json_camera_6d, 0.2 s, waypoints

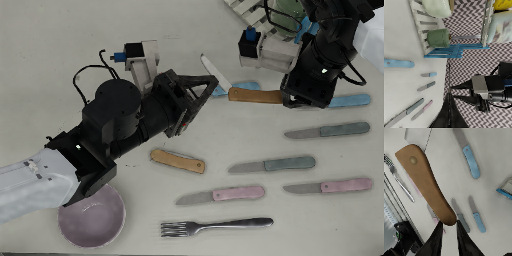R 156 -49 763, -20 39 90, 33 -84 43, 22. L 28 -70 755, 78 -47 41, 22 -40 -89, 0. Camera 853, -1 -32 -95
{"right": {"position": [0.156, -0.049, 0.763], "rotation": [-0.922, -0.386, -0.034, 0.335, -0.836, 0.434], "gripper": 0.022}, "left": {"position": [0.028, -0.070, 0.755], "rotation": [-0.586, -0.784, 0.207, 0.222, -0.400, -0.889], "gripper": 0.000}}

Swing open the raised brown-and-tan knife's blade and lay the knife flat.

{"right": {"position": [0.141, -0.044, 0.760], "rotation": [-0.753, -0.650, 0.101, 0.627, -0.661, 0.412], "gripper": 0.000}, "left": {"position": [0.012, -0.079, 0.757], "rotation": [-0.804, -0.589, 0.075, 0.211, -0.401, -0.891], "gripper": 0.000}}
